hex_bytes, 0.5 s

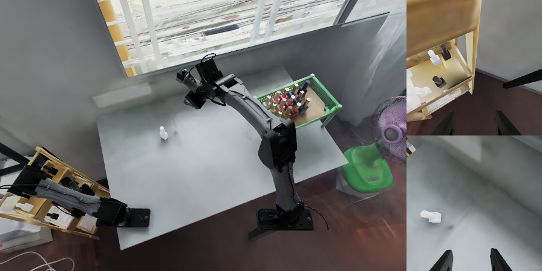R -61 760 576, -58 74 33, 51 2 86, 43. L -596 1139 312, -36 70 61, 77 -14 62, 43. Camera 962, -1 88 47, 100 1 0

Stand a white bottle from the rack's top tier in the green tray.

6BB3D8A2288F76E75C86E3D14BEB10A5F84E6DB86D
